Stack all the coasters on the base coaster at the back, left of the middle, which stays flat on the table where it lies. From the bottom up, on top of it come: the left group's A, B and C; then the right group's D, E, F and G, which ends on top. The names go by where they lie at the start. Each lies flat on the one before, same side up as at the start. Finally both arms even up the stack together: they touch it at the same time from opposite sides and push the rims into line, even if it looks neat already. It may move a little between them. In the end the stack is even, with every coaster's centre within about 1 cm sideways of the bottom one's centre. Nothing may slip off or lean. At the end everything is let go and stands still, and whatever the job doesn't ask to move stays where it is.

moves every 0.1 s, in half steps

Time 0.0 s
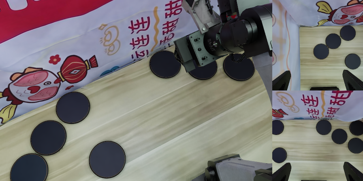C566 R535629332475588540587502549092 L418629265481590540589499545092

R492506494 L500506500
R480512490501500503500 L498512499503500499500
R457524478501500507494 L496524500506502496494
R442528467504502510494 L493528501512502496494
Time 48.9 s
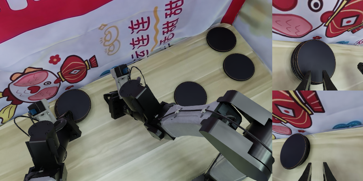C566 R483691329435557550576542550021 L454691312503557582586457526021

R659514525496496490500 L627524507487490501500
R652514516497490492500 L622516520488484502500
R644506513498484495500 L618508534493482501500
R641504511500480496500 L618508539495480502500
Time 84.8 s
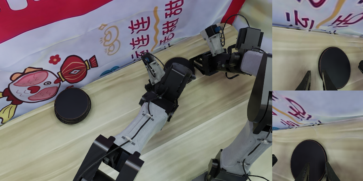C566 R551695362437565543576539552026 L524696347504567574586460532021

R506516492488488504493 L512520503
R498520490494490504500 L512518503
R493506495501492503500 L512506503
R494498498502494505500 L512496503
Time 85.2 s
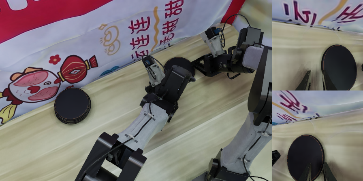C566 R552699361436567537574542553022 L524700347504568573586461532021

R494492498 L510492502
R493492497 L509492504
R491492496 L507494503
R492492494 L507492503
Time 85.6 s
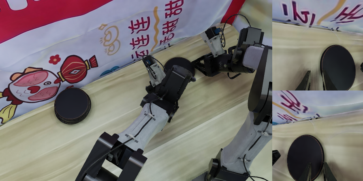C566 R552699361435566537573542554022 L525700347504568574586460532021

R493494497 L506494500
R496494498 L502496501
R498496499
hold
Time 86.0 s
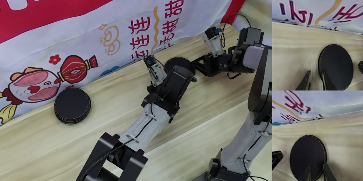C566 R551698361433565536572543555022 L526699347505567574586459531021

hold
hold
R507506514501502498500 L499498513501496503500
R513514527 L501498524
R507536509496502498500 L494528510496496505500
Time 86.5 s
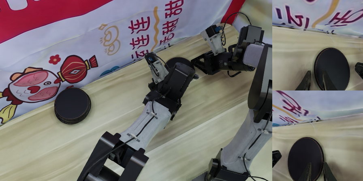C566 R552699363433565537572543555022 L527698350505565575585458531021

R500554485491502501500 L483562489491498507500
R495550476491502501500 L483564484490498509500
R492546473489500500500 L485554485492498508500
R494542474488502497500 L491542490493500506500
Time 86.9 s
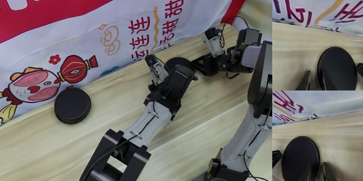C566 R552702363433564537572543555022 L527702350503566575586459532021

R493552469485502494500 L499538493494500504500
R486540466486502492500 L509544489490504502500
R480528464489502491500 L519550486488506502500
R479528461486502492500 L527546483487508501500
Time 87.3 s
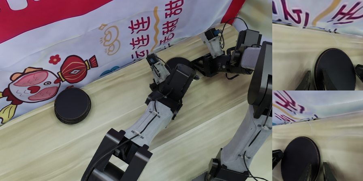C566 R551702363433563538571542556022 L528702352503565576585459532021

R474528459484500498500 L531542478487510499500
R469524461485498500500 L538530477489514495500
R462520460485496505500 L543518479492516492500
R462496471489494506500 L542454487501514487500
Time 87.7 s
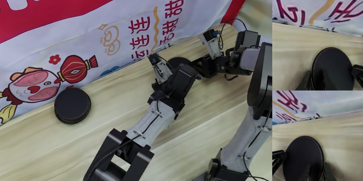C566 R550702362433563538571542556022 L530702352503565576585459531021

R461474479493494506500 L541392495510514482500
R456466475493494506500 L527400487504514484500
R449460472495494507500 L517410481502514486500
R443464470494494508500 L510418480502514486500
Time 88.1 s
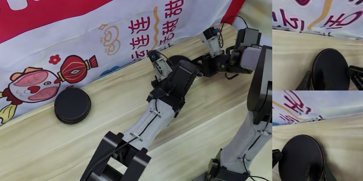C566 R549698362433564538572541556022 L528695352504564577585457531021

R437472463492494510500 L506440474499516487500
R443482461490494509500 L509458473496516488500
R448486463490494509500 L513466475496516490500
R455488468492494510500 L521470481498516490500
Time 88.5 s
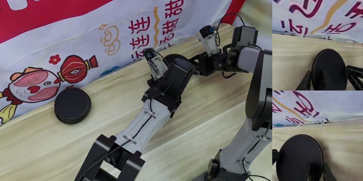C566 R546696361433564538572541556022 L526691350504564577584457532021

R459492468492494510500 L523472481498516490500
R459494468492494510500 L526474480498518490500
R461494469492494510500 L526474480498518490500
R460492470494494510500 L525474482498516490500
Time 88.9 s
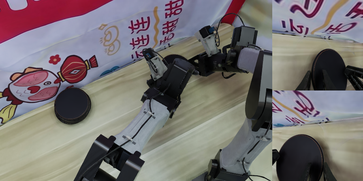C566 R546696360434565537572542555022 L525691350504564577584457532021

R460492470494494510500 L527472483498516490500
R464492476496494509500 L530474486500516489500
R466494477496492509500 L532480485498516490500
R468494478496492509500 L533482483498516490500
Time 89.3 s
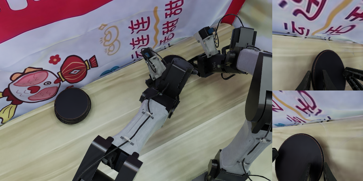C566 R545696359434565537572543555022 L524690350504564577584456532021

R466492482496492509500 L534482486498516490500
R470492483496492509500 L534484486498516490500
R472494484496494509500 L536490487498516490500
R471492486498494510500 L537494485498516490500
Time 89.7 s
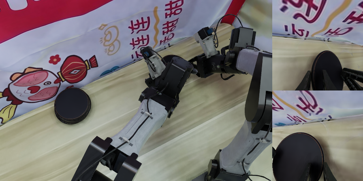C566 R545696359434565536572543554022 L524689350504563577584456531021

R471492486498494510500 L537494485496516490500
R468494489498494510500 L528502486495516491500
R464498492498494510500 L521510487493516491500
R445494481498494510500 L500508478495516491500
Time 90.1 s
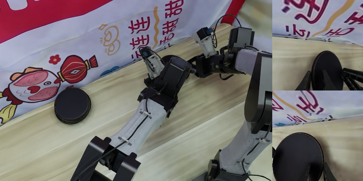C566 R543696358433566536572543554022 L523689350504563577584456531021

R429488473498494510500 L486504470495516491500
R408480460498494510500 L465498459495516491500
R397468457500494511500 L453490457497518492500
R382464451497496512500 L440488451497518492500
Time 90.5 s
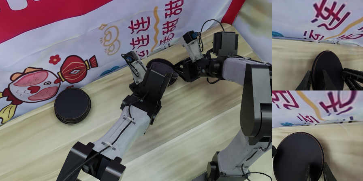C566 R531694354433565536571541557022 L510688345504563578584455532021

R375466446495496513500 L434490446496520494500
R372468442493498512500 L431494443496520494500
R374468443491500511500 L432496444496522494500
R375466446492500510500 L434498444494522493500
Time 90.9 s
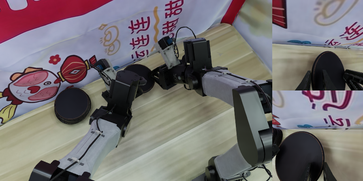C566 R512691346432565534569542559022 L490685338502563578583456533021

R374464448494502510500 L437498443494524493500
R369452461499502513500 L439498444497526492500
R362440473503504514500 L441500445497526492500
R363450471501504513500 L442504446498528490500
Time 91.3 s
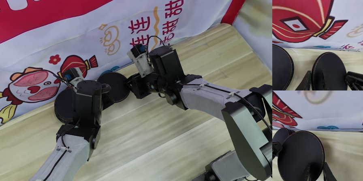C566 R492688337431565532568543559022 L470684330500563578583457535021

R361454475502504512500 L444502446499528491500
R365460476502506512500 L451506447498528490500
R369466476502506512500 L459510448498530490500
R382466481504508512500 L473512456498530488500
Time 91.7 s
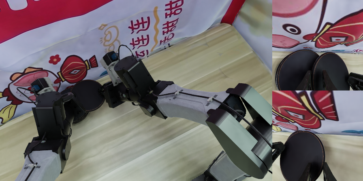C566 R473686330431566531568543560022 L451683323499563578583457536021

R391466487504508512500 L482512460500530489500
R405468493505506513500 L499514467500530489500
R415468497505506513500 L509516469500530489500
R430470501507504514500 L525526476496530488500
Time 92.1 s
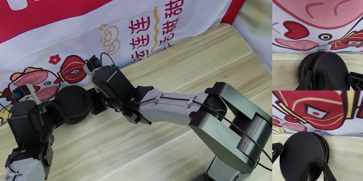C566 R463687326432566532569543558022 L441684318500563578584457534021

R439470505507504514500 L534532480495528485500
R450468510507502514500 L544528484495526485500
R455464509507500514500 L549528486495524485500
R459462511507500514500 L551528487495524485500
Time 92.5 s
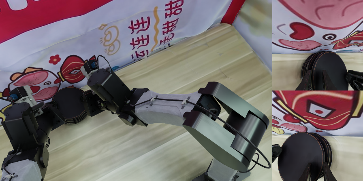C566 R462689325433566534571542557022 L440684318502562578584457532021

R457460510507498514500 L549528486495522487500
R458460508507498514500 L549528486493522486500
R456460508506498516500 L549528486493522486500
R458460508506498516500 L549528486493520486500
R458460508507496514500 L547528485494520484500
R454464516509498515500 L547524502496524483500
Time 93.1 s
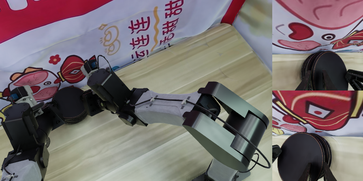C566 R462689326433566534571542556022 L440684318502562578585457531021

R450468522510500517500 L547520522499526482500
R462494514506498511500 L553546507494526482500
R474514500503496508500 L560562492491526481500
R474508496502494510500 L560556486491526481500
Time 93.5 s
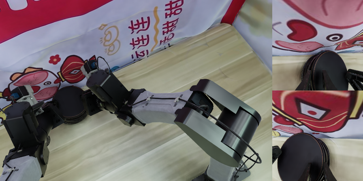C566 R461692328434566537572541556022 L439688319503562578585457531021

R475508492501494509500 L562556480491526481500
R487508505502500505500 L546552478489518485500
R499514519504506502500 L530552476488512488500
R513514531505512498500 L511548474488506493500
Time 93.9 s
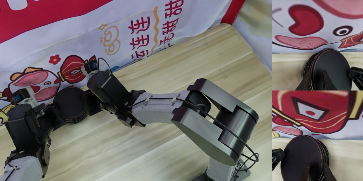C566 R461692328434564538572541556022 L440691319503563577584457532021

R528516542507518494500 L493546475486498498500
R533500546510520498500 L485530474489498500500
R536484550511518500500 L478516476493498501500
R545484549512518498495 L472512469495498502494
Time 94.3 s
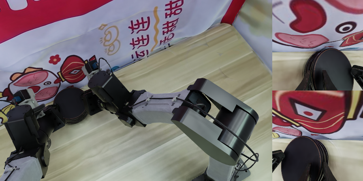C566 R462692329434564539573541555020 L439691318504564577584457532020

R552480552512516496495 L464506466495498502494
R553482555522514490490 L456508464494500515490
R554488557530510484492 L451514467494502526492
R539506547539504475494 L461528473493506538494
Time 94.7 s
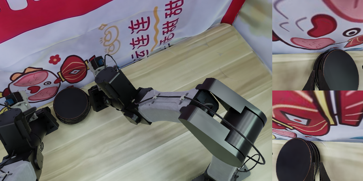C566 R466691332435564542573537557007 L434690316501563578587462530006

R528518538545498469500 L468538478494508550500
R516534530542498472494 L476550486493508547495
R513560521534498471500 L484574482488506538500
R511576509522500474500 L494586482483504525500
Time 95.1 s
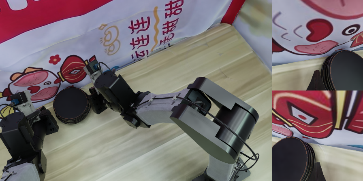C566 R465695333437561547571521567000 L432692317493558581595480523000

R512570507515502480500 L499582482482500516500
R515550515512506486500 L497566481487498510500
R518536520512510488500 L493556480489496506500
R520524524511512489500 L490550476487494505500
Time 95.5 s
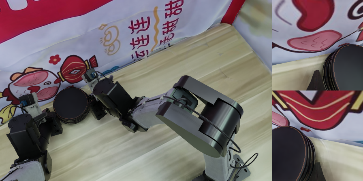C566 R464701331437563546569518570000 L432697318492559581596484522000

R520518524510512491500 L490542476486494503500
R522516526510512491500 L492538477488496504500
R522516524508512490500 L492536477488496504500
R522518524508512490500 L492536477488496504500
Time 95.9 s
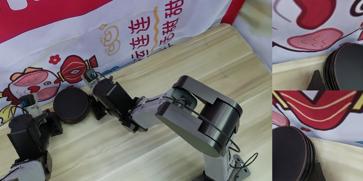C566 R464701331437562546569517570000 L432698317491559580596485522000

R522516524508512490500 L492536477488496502500
R520514524508512492500 L492532482488496502500
R516506520506510496500 L492520488493496501500
R512502514505508498500 L494510493
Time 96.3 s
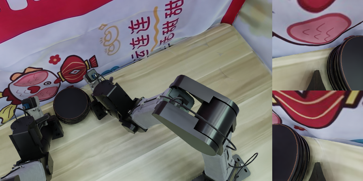C566 R466703333441563550572513569000 L432702315490562578596487524000

R506502507 L498506495
R503500503 L499504497
hold
hold
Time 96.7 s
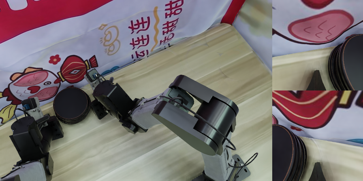C566 R466703334442563552573511567000 L432702315489563577596487524000

hold
R484494502498498504500 L506506502
R469490502500498504500 L510512506
R463490500501498507500 L513506516
R463490500501498507500 L517496527504500500500
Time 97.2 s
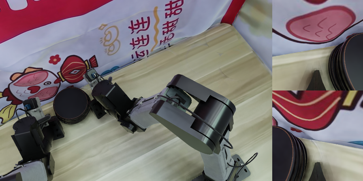C566 R465703334442562552573511568000 L432703315488563577596488525000

R464490494 L520492530
R465490490 L521488533506502496500
R466490488498496506500 L521488528506504496500
R468488489495494507500 L520488526507504494500
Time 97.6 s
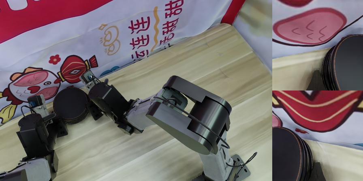C566 R463703333441561553572511568000 L435703317489562577597489523000

R467488486495492507500 L520486524505506493500
R464486483494490508500 L523486523505506493500
R466486484494492508500 L519486523507506494500
R468486484495492507500 L519486523507506494500
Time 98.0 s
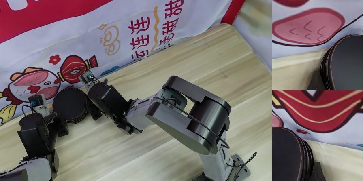C566 R462703333441561552572511569000 L435703318489562577597489523000

R468488484495492507500 L519486521507506494500
R469486485495492507500 L519486521505506493500
R469488485495492507500 L519486521505506493500
R470488488495492507500 L519486523507506494500
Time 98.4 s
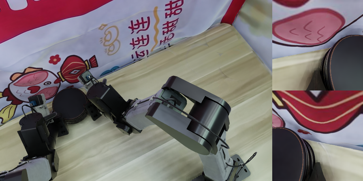C566 R461703333441562552572511569000 L435703318489563577597488523000

R473488487497494507500 L519486521507506494500
R477488488497494507500 L518486518507506494500
R477488488497494507500 L518486514506506496500
R477488488497494507500 L518488514506508496500
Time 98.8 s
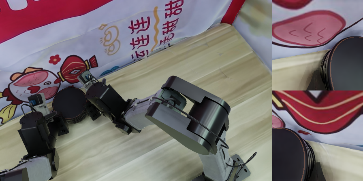C566 R461703333441562552572512568000 L435703318489562577596487524000

R479490489498492506500 L516488513506508496500
R479490489498492506500 L516488513505508498500
R506498500502502501500 L497490501503500499500
R536506513504510495500 L479492487501492503500
R550500516504512495500 L470486479503492503500
R566494519504514495500 L459480468503490503500
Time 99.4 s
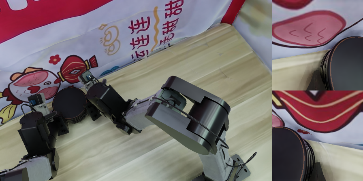C566 R462703332441562552572512568000 L435703318489562577596487524000

R577484519502512494514 L457476452501492503514
R581480519502510494506 L451472441498492504506
R592462512503510493508 L455462425495494507508
R600450498503508488500 L461454412492496510500
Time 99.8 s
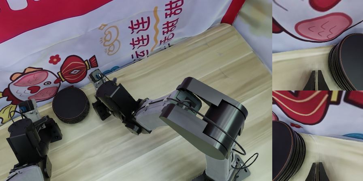C566 R471701331444565551574512566009 L431699310489564576595486527008

R604434478504504484524 L471436399490498513524
R603424471504504484520 L479426394488500514520
R596422462505502483529 L489424396487502516529
R589424459505500483520 L491426401489504517521
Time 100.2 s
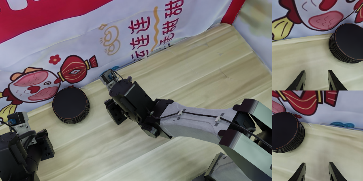C566 R484688323449571548574508567046 L432687295489571569596490526045

R579432461505498483525 L492436410487504516526
R569438464506498485516 L490438420489504515516
R551444471507498488517 L487440443494504515517
R536442482510498491510 L484434461499504517510
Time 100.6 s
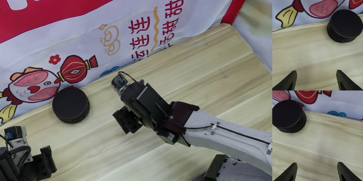C566 R494680314454578543572504570073 L434680281490578562597494523073

R527448498511500494509 L481446473502502516509
R526460504512502496500 L479460478501500513500
R523474512512504496500 L478472486502498512500
R520482515512506496500 L478478491502496510500
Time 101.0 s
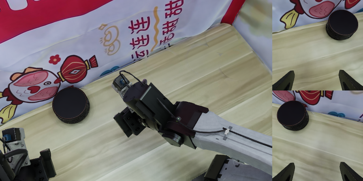C566 R495676312453578542570504571080 L434676279490578561598496520079

R517486516510506496500 L477482493504496510500
R516486518510506496500 L477482493505494509500
R516486518512506496500 L477484493503494508500
R516486518512506496500 L479484493503494508500
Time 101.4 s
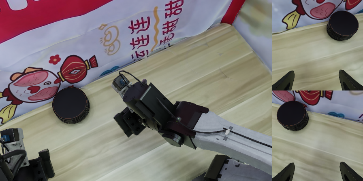C566 R496675312454577543570502571080 L434675279489578562598497521079

R515490515510506498500 L483488493503496508500
R512494512505504498500 L487492495501498507500
R510500508 L491498496
R505502504 L494502498
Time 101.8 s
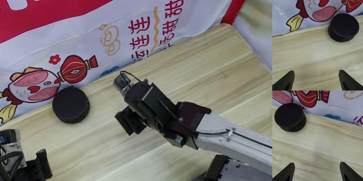C566 R496674313455576546571499570080 L432674278487576563598499521079

L494502498
L496502498
hold
hold
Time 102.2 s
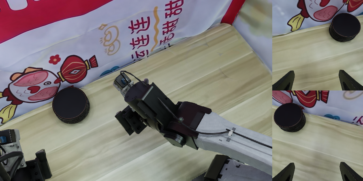C566 R497674314455576547571499570080 L432674278486576563598500522079

hold
hold
hold
hold
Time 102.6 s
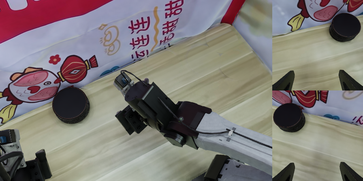C566 R497674314455576547571499570080 L432674278486576563598500522079

hold
hold
hold
hold
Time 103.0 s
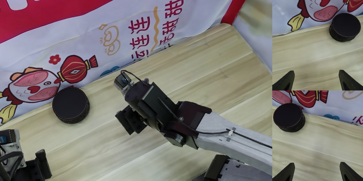C566 R497674314455576547571499570080 L432674278486576563598500522079

hold
hold
hold
hold
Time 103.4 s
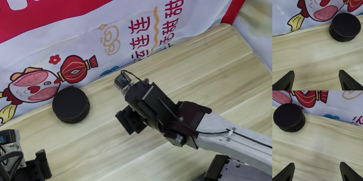C566 R497674314455576547571499570080 L432674278486576563598500522079

done
